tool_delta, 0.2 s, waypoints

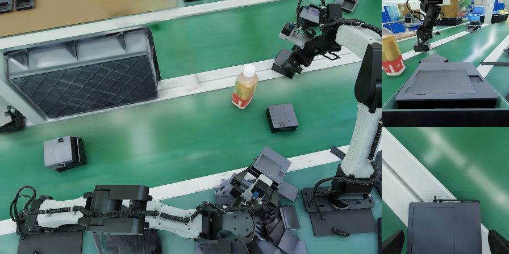R 334 835 665, -46 84 28, 54 1 84, 94. L 184 785 219, 59 7 80, 80 5 -59, 82. Camera 884, -2 90 43, 100 2 0

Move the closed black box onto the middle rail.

R522483459501500500501 L522452540471504497478
